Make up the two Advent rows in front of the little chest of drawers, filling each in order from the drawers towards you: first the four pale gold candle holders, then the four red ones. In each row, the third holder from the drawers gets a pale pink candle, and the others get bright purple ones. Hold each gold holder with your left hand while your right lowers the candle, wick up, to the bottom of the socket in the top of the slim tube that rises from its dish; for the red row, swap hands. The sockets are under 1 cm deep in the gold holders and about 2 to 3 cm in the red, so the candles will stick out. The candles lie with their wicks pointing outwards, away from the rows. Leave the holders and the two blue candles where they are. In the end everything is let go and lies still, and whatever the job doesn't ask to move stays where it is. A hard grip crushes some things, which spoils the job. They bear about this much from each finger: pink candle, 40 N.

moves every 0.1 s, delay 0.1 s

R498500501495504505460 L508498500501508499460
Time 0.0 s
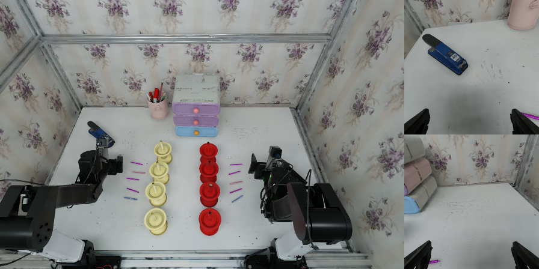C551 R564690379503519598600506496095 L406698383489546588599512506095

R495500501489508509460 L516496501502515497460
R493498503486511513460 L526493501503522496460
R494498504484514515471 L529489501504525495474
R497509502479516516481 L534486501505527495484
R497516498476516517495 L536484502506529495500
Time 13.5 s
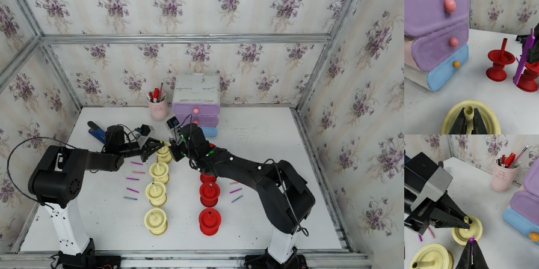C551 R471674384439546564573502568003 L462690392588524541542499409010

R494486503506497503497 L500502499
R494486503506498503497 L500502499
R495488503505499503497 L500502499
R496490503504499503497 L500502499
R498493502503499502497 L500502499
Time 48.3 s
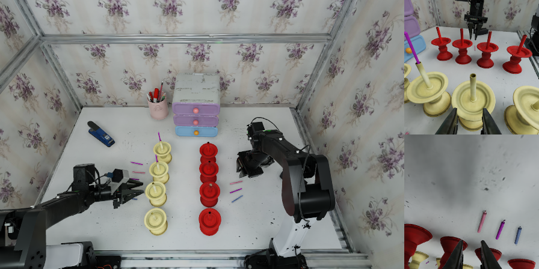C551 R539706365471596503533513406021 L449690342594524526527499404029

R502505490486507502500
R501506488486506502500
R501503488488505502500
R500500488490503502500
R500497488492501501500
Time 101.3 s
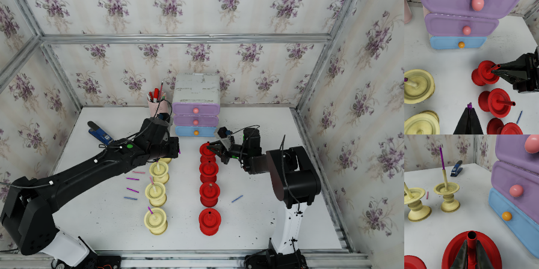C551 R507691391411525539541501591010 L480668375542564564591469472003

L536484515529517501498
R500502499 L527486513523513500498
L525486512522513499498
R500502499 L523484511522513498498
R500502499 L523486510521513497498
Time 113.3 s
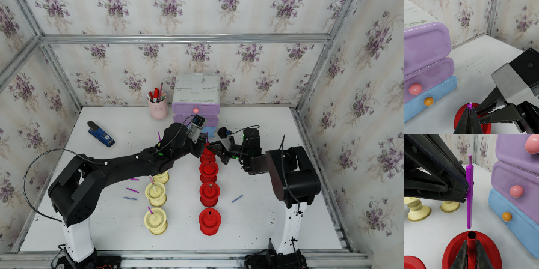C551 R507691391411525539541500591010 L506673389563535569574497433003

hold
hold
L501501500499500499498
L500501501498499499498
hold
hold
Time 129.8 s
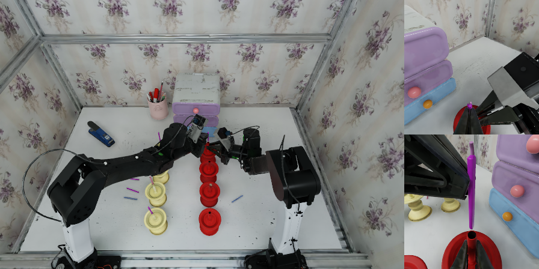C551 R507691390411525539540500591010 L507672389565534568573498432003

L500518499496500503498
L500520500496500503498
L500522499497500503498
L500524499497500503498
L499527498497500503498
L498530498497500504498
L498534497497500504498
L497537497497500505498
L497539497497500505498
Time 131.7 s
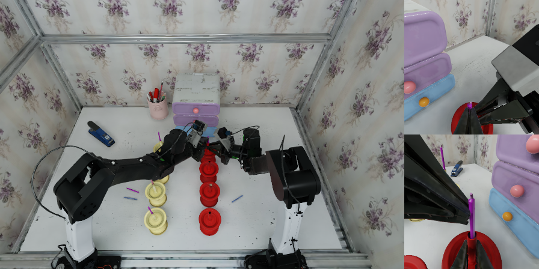C551 R507691390411525539541501591010 L507679389565532569573498432003

L497537497496500505498
L497534496496500505498
L497532496496500505498
L497530496497500505498
L497529496497500505498
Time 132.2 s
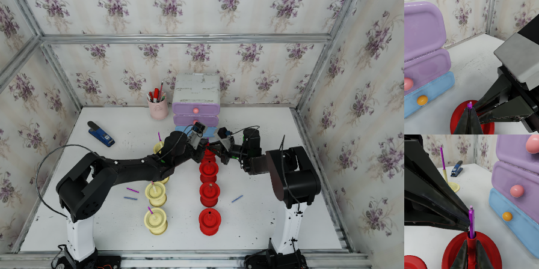C551 R507691390411525539541501591010 L507681389565532569573498432003

L497530496496500505498
L497530496496500505498
L497527497496500505498
L497521497497500505498
L497520496496500505498
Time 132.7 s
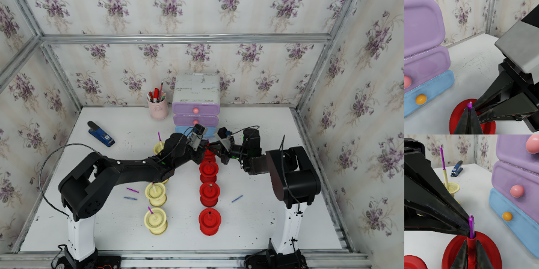C551 R507691390411525539541501591010 L507683389565531569573499431003

L500500500500500500498
hold
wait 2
L500500500500500500521
L500501500500500500521
L500500500500500500515
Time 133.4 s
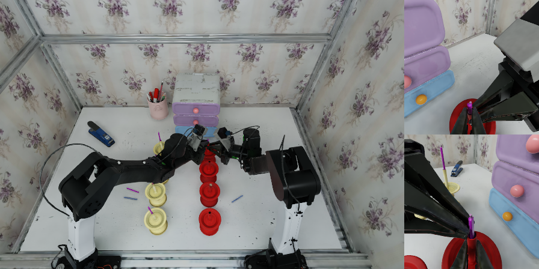C551 R507691390411525539541501591010 L507684389565532569573499432014

L501491501
L502491500
L502491500
R500498500 L498490497
R500496500 L495489493
R500494500500500500520 L488485486
R500491500500499500520 L482480480
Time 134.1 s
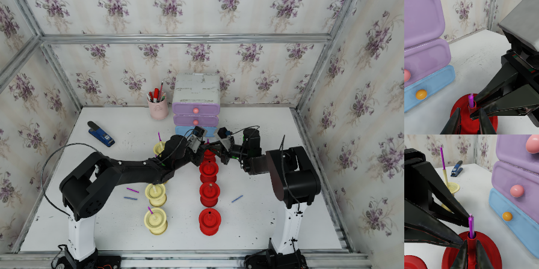C551 R507692390412526539541502591014 L505687388564534569573500432022

R503485500503499500512 L485465484497495495506
R505473503508499502500 L489450490493489491506
R511472501509499502500 L490445494488485489500
R515470498511498502500 L487447496484481489500
R520470497512498502500 L480451497482479489500
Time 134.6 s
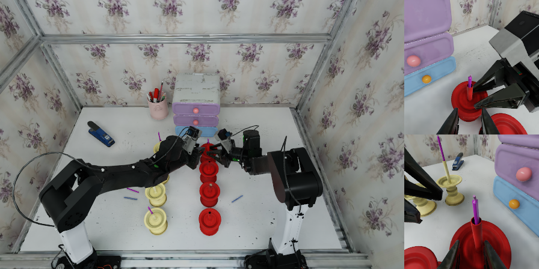C551 R509695387413531537542511590029 L501679382560540569578491438027

R521470496514497503500 L474456495480478490500
R517470497515495503500 L467463492479478490500
R514470497516494503500 L462465490479478490500
R514471492517494502500 L457470489479478491500
R516470485517493502500 L453472489480478491500
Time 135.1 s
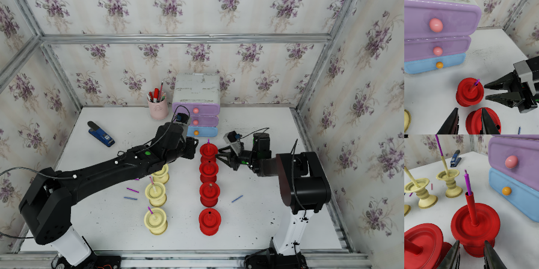C551 R517696384413533538544515588029 L494667379548552570588471461027

R513471475518493502500 L448477491480477491500
R509471470518493503500 L446481490480477491500
R501474465518492503500 L446486488480477490500
R495475466518492503500 L448489487480479490500
R495472482519493502500 L464489489486485491500
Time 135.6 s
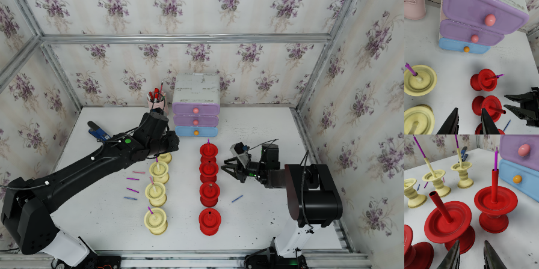C551 R522697370413533536542516589029 L475664376534568565591459495027

R488471491520494502500 L466491489487486491500
R481470496520494502500 L465493488486485491500
R482472498519495502500 L471490491490488492500
R489472505518496502500 L469491491489486491500
R497470514519499503500 L468494490488485490500
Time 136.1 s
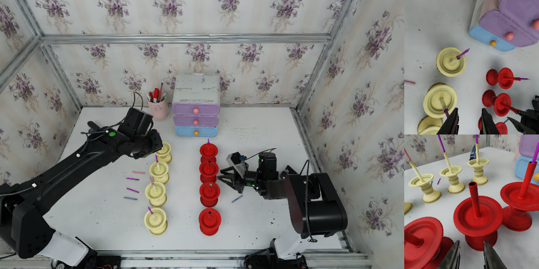C551 R518697361411532532538516591029 L461668373527580554587456523027

R498470514519499503500 L473492493491488492500
R498471514518499502500 L471496492490487492500
R498473512517498502500 L470500490488486491500
R498475511516498502500 L476497492491488492500
R498478510514499502500 L473504492489486492500
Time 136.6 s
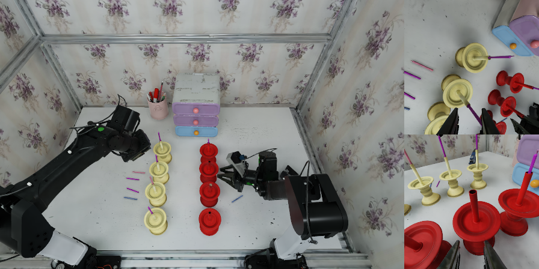C551 R517695362411530534538511592029 L450671371524586545579456543027

R498483508511499501500 L474510490487486492500
R499487506508499501500 L478508491490488493500
R499492504505499501500 L476517490487487494500
R499496501 L477523489484486493500
L474530490481483492500
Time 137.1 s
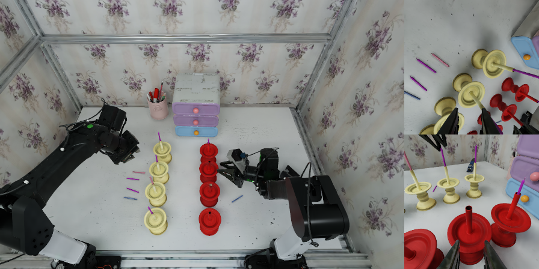C551 R517690365410525536538501593029 L440676369524590536566458562027

L473536490478481492500
R500502499 L478537489478482491500
R500502499 L481536490478482491500
R500503499 L485535490479481491500
R500503499 L488533491479481491500
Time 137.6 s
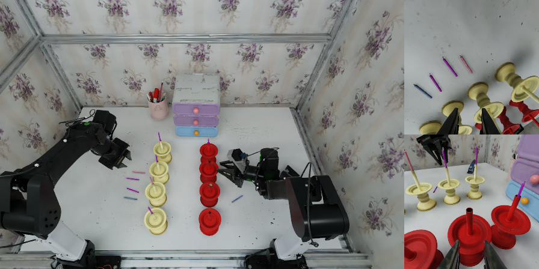C551 R517689365410524536537500593029 L429691368525595517546473584027

R500502499 L493523491484486493500
R500502500 L495519492485487494500
R500502500 L497516493487487495500
R500502500 L497517493486487495500
R500502499 L497512494489489496500
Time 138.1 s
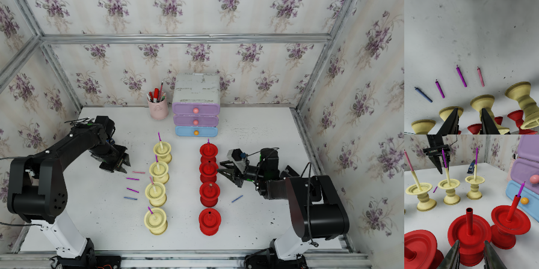C551 R517689365410524536537500593029 L428700367529595506533484593027

R500502499 L497509495490490496500
R500502500 L498506495491491496500
R500502500 L498506495491491496500
R500502500 L498506496491491497500
R500502500 L498505496491491497500
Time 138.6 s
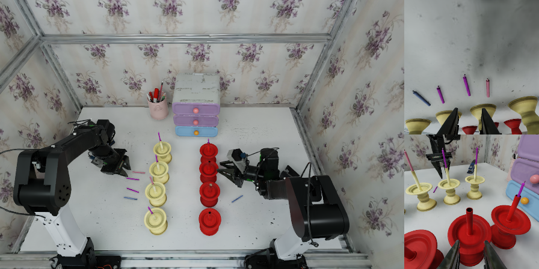C551 R517689365410524536537501593029 L427706366533595499524493597027

R500502500 L498505497491491497500
L498502497492493497500
L498498498494494498500
L499496498496496498500
L499495497497496499500
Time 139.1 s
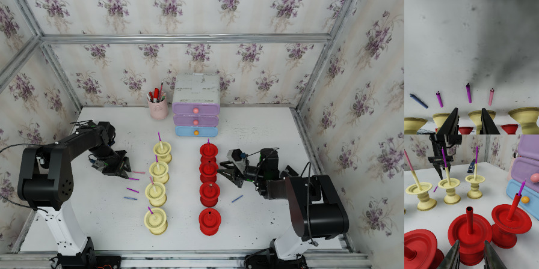C551 R517690364410525536537501593029 L427709366535594495518498598027

L499495497497497499500
L498495497497497499500
L498495497497497499500
L499497498
L500499498
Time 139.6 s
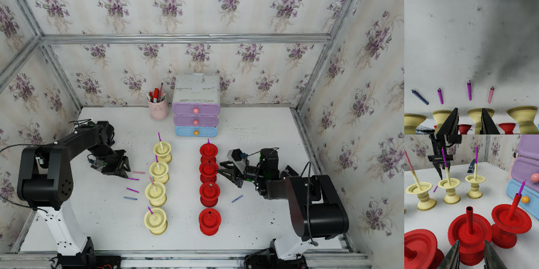C551 R517690364410525536537501593029 L426708366536593494515501599027

hold
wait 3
L500503500
L500506500
L500508500
L500511499
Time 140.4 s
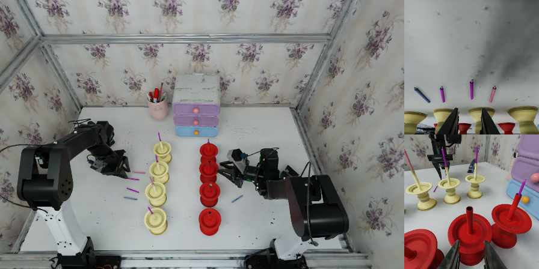C551 R517690364410525536537501593029 L427708365536593493515501599027

L499513498
L499514497
L499515497
L499515498
L499513498
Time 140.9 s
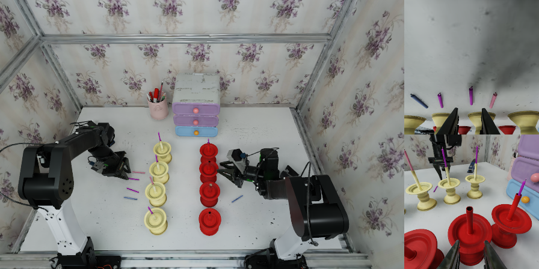C551 R517690364410525536537501593029 L427711365536593493515501599027

L499513498
L499513498
L499513498
L499514498
L499513498
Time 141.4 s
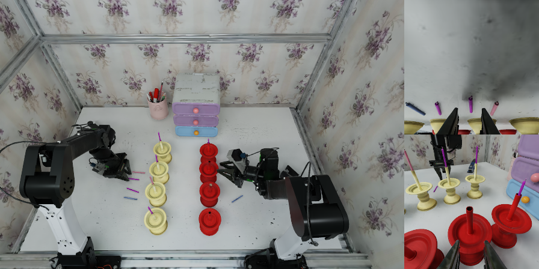C551 R517690364410525536537501593029 L427713366536593493515501599027

L499513497
L499513497
L499513497
L499514497
L499515497
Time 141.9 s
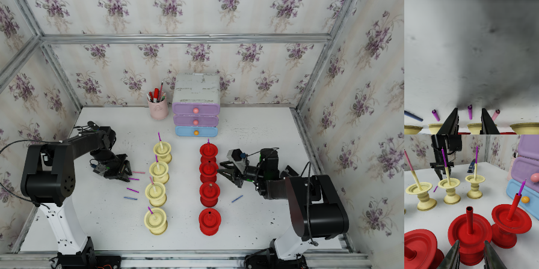C551 R517690364410525536537501593029 L427715366536593494514501599027

L500500500
L500500500500500500500
L500499500
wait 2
L500500500500500500472
L500500500500500500472
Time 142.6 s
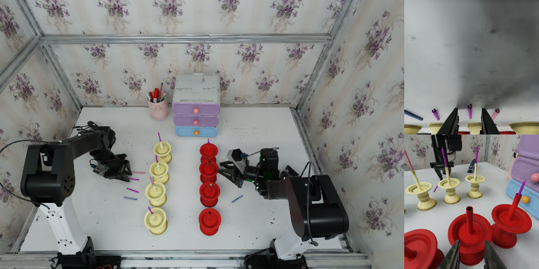C551 R517690364410525536537501593029 L427715366537593494514501599019

L500500500500500500490
hold
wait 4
L500494500
L500488500
R497500501 L500481500506505502498
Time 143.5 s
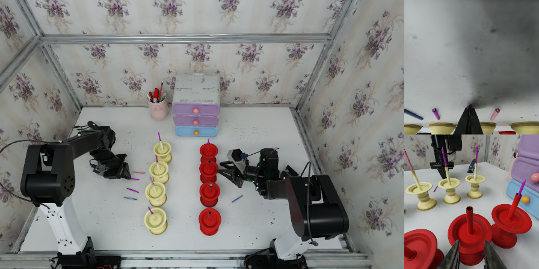C551 R517690364410525536537501593029 L427714366537593493514501599003

R493500501 L501475499512511504498
R489501503 L502468498517515506498
R487500504 L503465497520518507498
R487499507 L506468495520520508498
R487497509 L507471495520520509498
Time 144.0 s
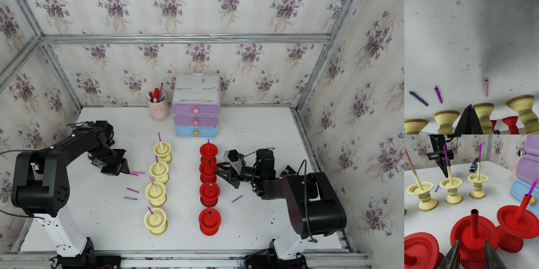C551 R513691364410526534536502593029 L428704366534594503525487596003

R486495510 L509472495521520509498
R487495510 L511471497522520509498
R488495510 L513470498523520509498
R489496510 L515470499523520510498
R493496508 L517470499523519510498
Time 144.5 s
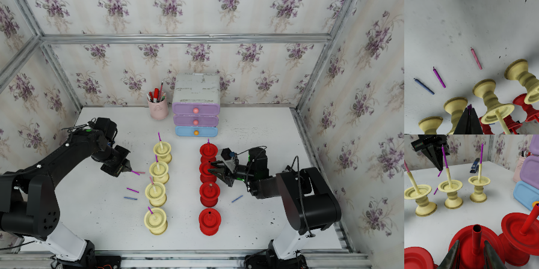C551 R508691366410526534536502593029 L433693363530594517548470583003

R497496506 L518470499524519510498
R499496505 L520471499524518509498
R499496504 L521472499524518509498
R499496504 L523472501525518509498
R499496503 L525472502525518509498
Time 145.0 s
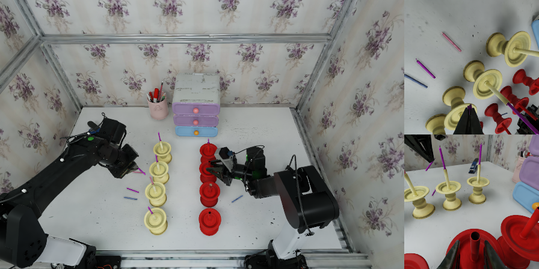C551 R507691367410526535537502593029 L443682359528591532569458559003

R499497503 L526472502526517508498
R500498502 L527472503526517508498
R500499501500500500478 L528473503527516508498
R500499500500500500478 L530472504527516507498
R500500500500500500489 L531473505528516507498
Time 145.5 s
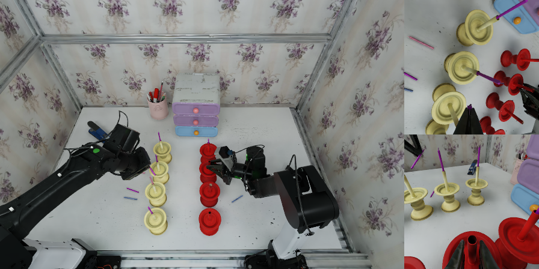C551 R507690368410525536537501593014 L456674355531584545583454530003

L531472506528516506498
L532473507529516506498
L533473507529516505498
R500501499499499500505 L534473507529516504498
R500502499 L535473508529515504498
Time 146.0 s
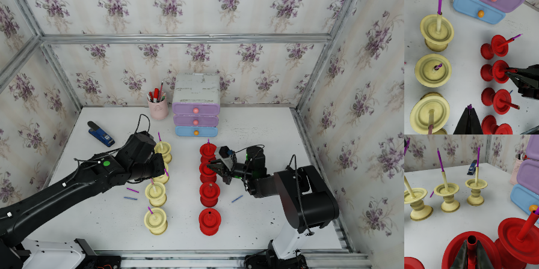C551 R507690368410525536538501593011 L470669353537575555590457497003

R500502499 L536475509529515504498
L537478509529516504498
R500502499 L537484511528516504498
R500502499 L537487511528516504498
R500502499 L537489512528516503498
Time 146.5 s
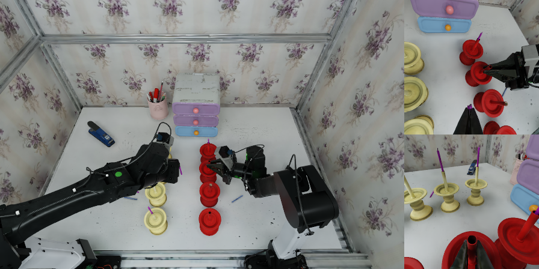C551 R507690368410525536537501593011 L483666352546563563589468467003

R500502498 L536488513528516502498
R501502498 L527486512523512500498
R501502498 L523486512522511499498
R501502498 L521487511521511498498
R500502498 L521490509520512499498
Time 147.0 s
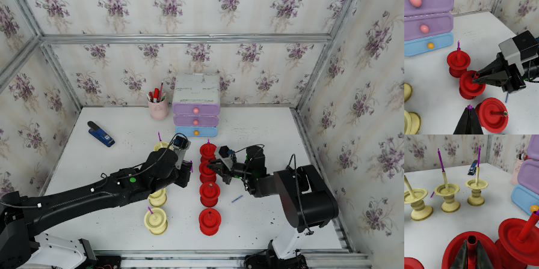C551 R506690368410525535537501593011 L493668354554553566583483446003

R500502499 L518491507516510498498
R501502499 L516488506515509498498
R501502499 L514488506515508497498
L513490506515508497498
R500502499 L512493506514508498498
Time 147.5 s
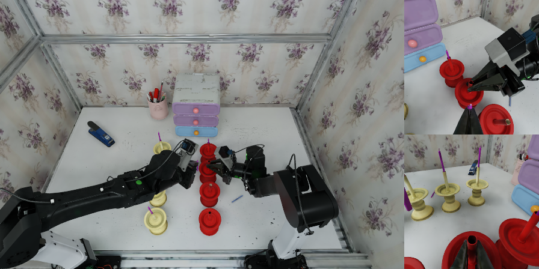C551 R506690368410525535537501593011 L497670356560547565576492436003

R500502499 L511492507514508498498
L509490507513507497498
L507488506511505496498
L505487505509503495498
L504486504508502495498
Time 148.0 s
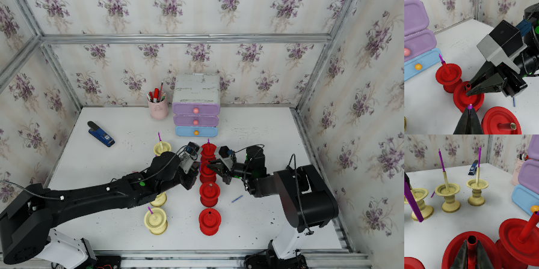C551 R506690368410525535536501593011 L500672357564544564571499430003

L503487504507501495498
L502489504506500496498
L502490503506500496498
L502490503506500496498
L502490503505500496498
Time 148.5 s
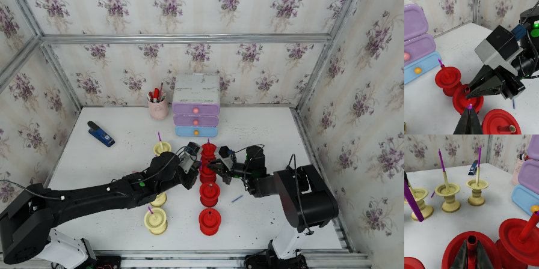C551 R506690368410525535536501593011 L500672357565541564570500429003

L502490503503500497498
L501492502502500498498
L500496501
L500497500
L500498500
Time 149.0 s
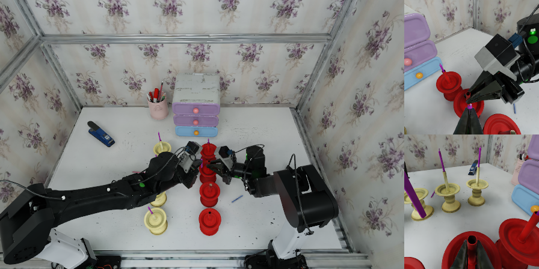C551 R506690368410525535536501593011 L501670358566537565570500429003

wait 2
L503499504
R500501500 L506499508
L510499512
L513499515
L511499511
L510499510
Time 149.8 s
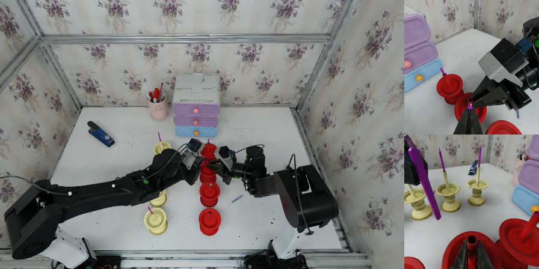C551 R506690368410525535536501593011 L503670361565538565571500429003

L509499509
L510498510
L509498509
L509499508
L508500507
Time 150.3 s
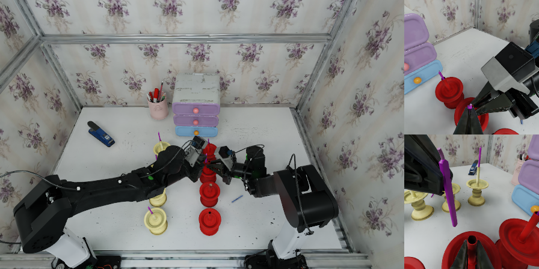C551 R506690368410525535536501593011 L505671364565538565571500429003

L508502507
L507501506
L506498505
L505496504
L505495503
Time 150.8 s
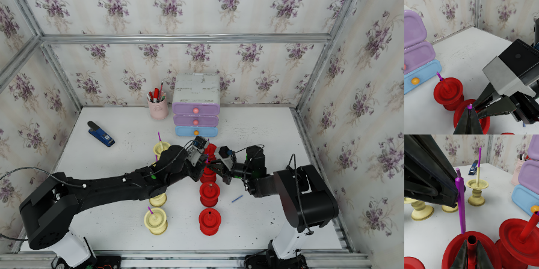C551 R506690368410525535536501593011 L506673365565539565570500429003

L504496503
L504497503
L504497502
L502499501
hold
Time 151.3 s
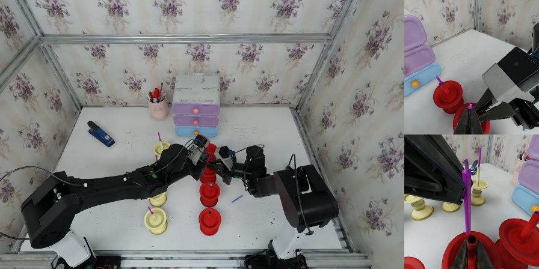C551 R506690368410525535536501593011 L507672366566537565570500429003

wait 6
L500502500
L500504500499500500498
L500505500
L500506500498500501498
L500506500
L500506500
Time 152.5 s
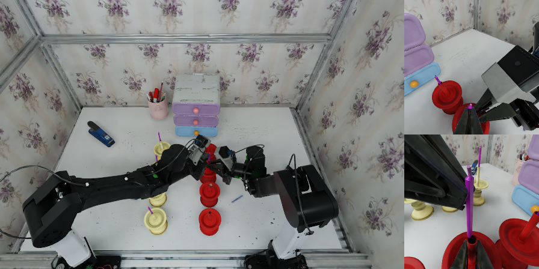C551 R506690368410525535536501593011 L508673366566538565570500429003

L500506500
L500506500
L500506500498499501498
L500507500
L499509499
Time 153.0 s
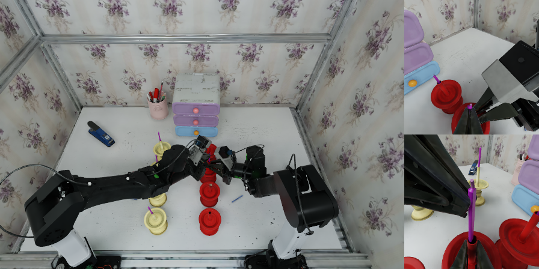C551 R506690368410525535536501593011 L508674366566538565570500429003

L498512498499500501498
L498511497
L497512497
L496515496500500500498
L496517496
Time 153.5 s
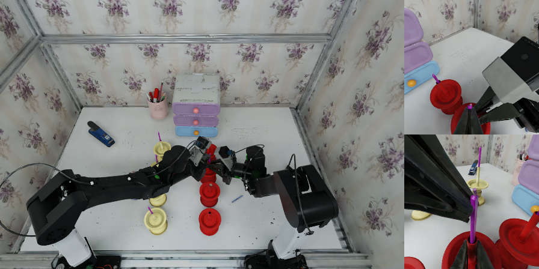C551 R506690368410525535536501593011 L508675367566538565570500429003

L496518496
L497516497
L497515497
L497516497
L497516497
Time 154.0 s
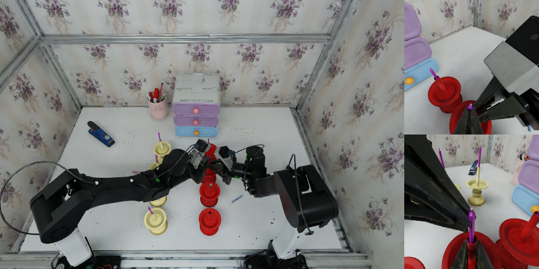C551 R506690368410525535536501593011 L508679366566537565570500429003

L496517496
L496516496
L496516496
L497516497
L497517497
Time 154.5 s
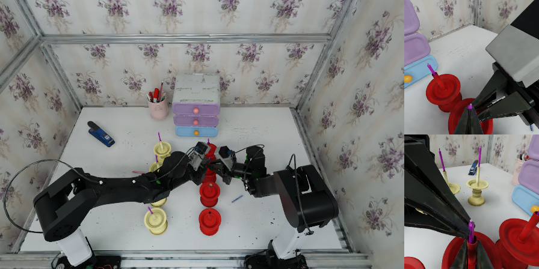C551 R506690368410525535536501593011 L508681366566537565570500429003

L496518496
L496520495
L500500500500500500498
hold
hold
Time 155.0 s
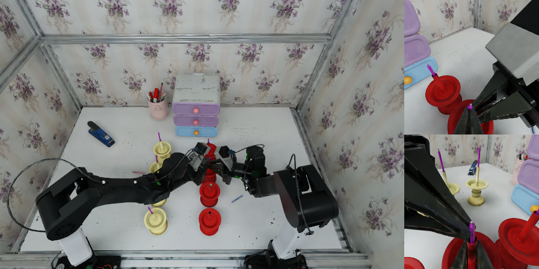C551 R506690368410525535537501593011 L508682367567534566570500429003

hold
L500501500500500500521
L500501500500500500521
L500501499500500500515
hold
hold
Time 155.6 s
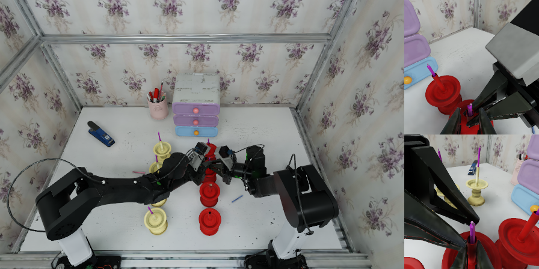C551 R507690368410525535537501593011 L508682367567534566570500429022

hold
R500498500 L496499496
R500497500 L493498493
R500495500501500500519 L486494486
R500493500501500500519 L479491479
R503486500503500500513 L480478480495495497506
R505477501507500501500 L486470486489489495506
R511471500509499502500 L488468492484484494500
